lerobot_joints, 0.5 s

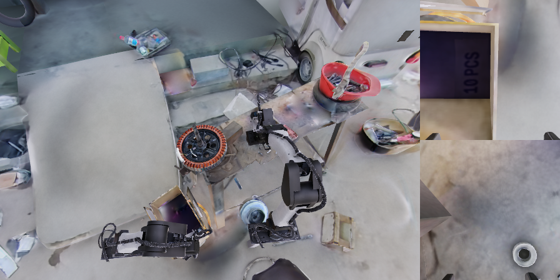R joints 1 97 71 -37 -6 -4, 408 -285 674, 45 12 -89, 13 -99 -7, 51. L joints -96 132 25 31 -10 -35, 5 69 395, 15 -26 -96, -86 -51 0, 74. Camera -96 -50 1529, 52 -3 -86, -9 -100 -2
{"right_j1.pos": 1.1, "right_j2.pos": 97.3, "right_j3.pos": 70.9, "right_j4.pos": -36.8, "right_j5.pos": -6.3, "right_j6.pos": -4.0, "right_grip.pos": 55, "left_j1.pos": -95.7, "left_j2.pos": 132.2, "left_j3.pos": 24.8, "left_j4.pos": 31.5, "left_j5.pos": -9.9, "left_j6.pos": -35.1, "left_grip.pos": 79}

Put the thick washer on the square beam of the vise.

{"right_j1.pos": -2.2, "right_j2.pos": 108.9, "right_j3.pos": 80.3, "right_j4.pos": -45.8, "right_j5.pos": -4.7, "right_j6.pos": -15.3, "right_grip.pos": 55, "left_j1.pos": -95.7, "left_j2.pos": 132.2, "left_j3.pos": 24.8, "left_j4.pos": 31.5, "left_j5.pos": -9.9, "left_j6.pos": -35.1, "left_grip.pos": 78}
